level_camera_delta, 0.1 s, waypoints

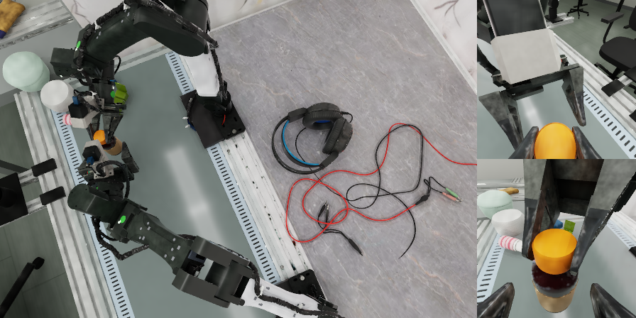R -340 780 222, -24 28 93, 97 0 25, 81. L -344 736 242, -9 43 -90, -99 2 11, 33. Camera 876, 0 97 25, 100 0 0

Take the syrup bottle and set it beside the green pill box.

R498506516499497497499 L501500500501500500488
